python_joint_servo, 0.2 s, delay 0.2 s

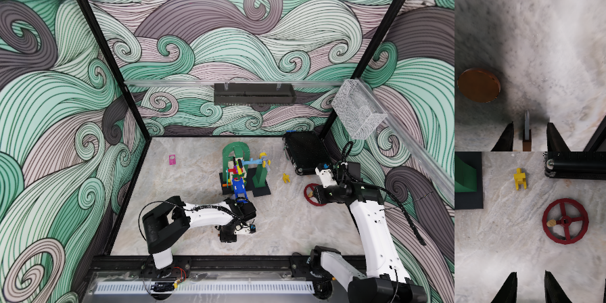R joints -10 60 60 -64 -8 -16, 235 -321 190, 46 6 -89, 14 -99 0, 29. L joints -64 102 60 -53 0 24, 122 58 18, -2 8 -100, -100 -3 2, 34. Camera -126 57 887, 64 0 -76, 0 -100 0
right.servo_j([-0.174, 1.039, 1.039, -1.123, -0.145, -0.279])
right.gripper.move(0.029)
left.servo_j([-1.125, 1.774, 1.045, -0.931, -0.008, 0.417])
left.gripper.move(0.034)

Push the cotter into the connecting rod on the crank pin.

right.gripper.move(0.030)
left.servo_j([-1.131, 1.787, 1.047, -0.912, -0.027, 0.416])
